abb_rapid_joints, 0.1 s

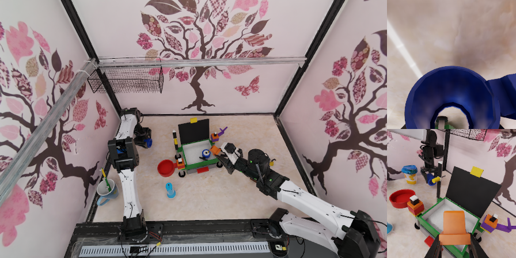R joints 39 58 35 8 -9 -13, 264 -64 247, 66 71 -25, 75 -64 18, 34. L joints 8 140 129 -81 12 -70, 464 332 65, -1 -21 -98, 98 -21 3, 58. Camera -125 60 888, 64 -1 -77, -3 -100 -1
T_ROB_R: MoveAbsJ [39.0,57.6,35.1,8.0,-8.6,-12.6], vmax, fine, tool0;
T_ROB_R: g_MoveTo 33.5;
T_ROB_L: MoveAbsJ [7.6,139.5,128.9,-81.4,12.2,-69.6], vmax, fine, tool0;
T_ROB_L: g_MoveTo 57.9;

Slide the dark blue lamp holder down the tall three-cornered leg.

T_ROB_R: g_MoveTo 0.0;
T_ROB_L: MoveAbsJ [4.6,138.2,127.9,-78.0,6.0,-67.2], vmax, fine, tool0;
T_ROB_L: g_MoveTo 16.5;
